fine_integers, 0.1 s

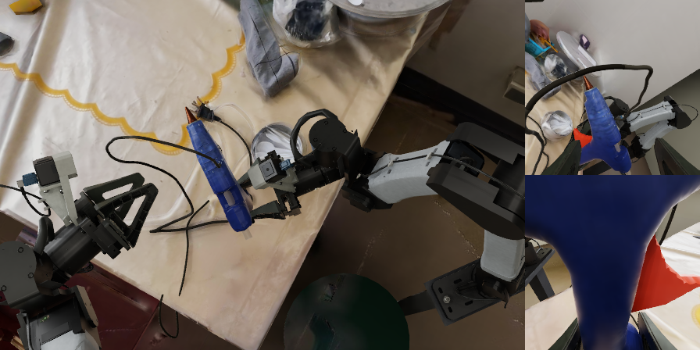R 273 47 124, 3 99 -15, 100 -3 0, 50. L 301 169 299, 35 -94 1, -57 -21 79, 70. Camera 42 103 1055, 27 -11 -96, -39 -92 0
27341,4736,12380,-13424,-13058,-11558,4959,30056,16857,29928,16002,-2386,7926,6961

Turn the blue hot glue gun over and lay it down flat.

27602,5019,14040,-13801,-13839,-11918,611,30044,20276,28495,16425,-843,8547,6970
